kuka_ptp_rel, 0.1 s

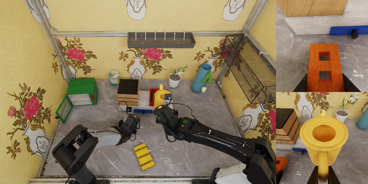R joints 52 83 62 -22 42 33, 324 -75 216, 86 1 -51, 1 -100 -1, 15. L joints -41 94 41 3 -26 -25, 334 118 54, 72 -4 -70, -9 -100 -4, 48. Camera -130 61 894, 65 0 -76, 0 -100 0

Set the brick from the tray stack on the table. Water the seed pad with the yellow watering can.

R: GRIP(0.0)
L: PTP_REL {A1 0.03, A2 0.01, A3 -0.06, A4 0.07, A5 0.00, A6 0.01}
L: GRIP(35.8)
